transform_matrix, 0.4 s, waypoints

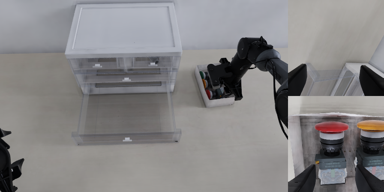R 478 -270 43, 8 5 -100, 99 12 8, 48. L 208 348 190, 60 9 -79, 72 36 59, 66. Camera 12 32 697, 56 -1 -83, -2 -100 0
right matrix: -0.123 0.989 0.078 0.478 0.991 0.119 0.055 -0.270 0.045 0.084 -0.995 0.043; gripper: 0.048
left matrix: -0.339 0.722 0.602 0.208 0.928 0.362 0.088 0.348 -0.155 0.589 -0.793 0.190; gripper: 0.066

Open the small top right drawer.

right matrix: -0.021 0.971 0.239 0.467 0.999 0.013 0.035 -0.240 0.031 0.239 -0.970 0.122
left matrix: -0.339 0.723 0.602 0.208 0.928 0.363 0.087 0.348 -0.155 0.589 -0.793 0.190; gripper: 0.067
